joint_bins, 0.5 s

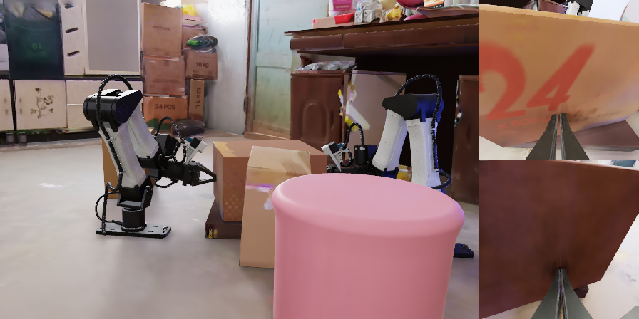R joints 29 103 28 64 -61 -10, 238 -100 122, 0 100 -10, 100 0 0, 3. L joints -12 63 10 22 73 27, 163 200 128, 5 -99 -15, -100 -6 5, 5. Camera -1049 4 439, 98 10 -20, 10 -99 2

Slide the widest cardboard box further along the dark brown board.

133 121 122 124 138 125 14 130 120 130 103 132 144 13
